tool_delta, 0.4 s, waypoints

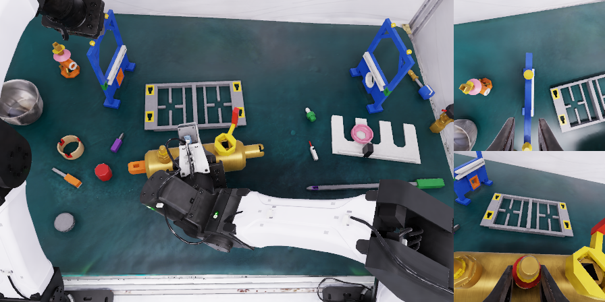R -35 612 296, -10 46 88, 99 -6 15, 29. L -247 515 528, 9 87 49, 98 0 -19, 23. Camera 724, 4 90 44, 100 -5 0

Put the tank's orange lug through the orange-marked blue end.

R500500500500500500471 L498500521500500500499
